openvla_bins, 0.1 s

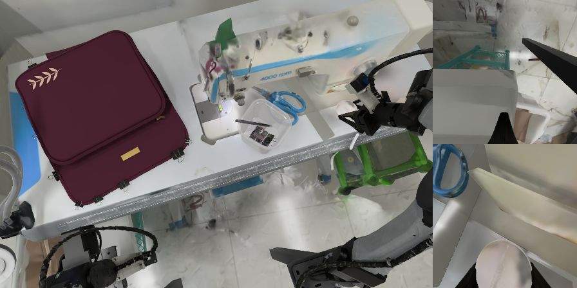R 359 -89 791, -45 -17 88, 70 -68 23, 51. L -247 312 734, 1 28 96, 31 91 -27, 0. Camera 751, -1 -31 -95

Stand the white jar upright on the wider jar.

132 127 121 128 128 128 99 128 128 128 128 128 128 0
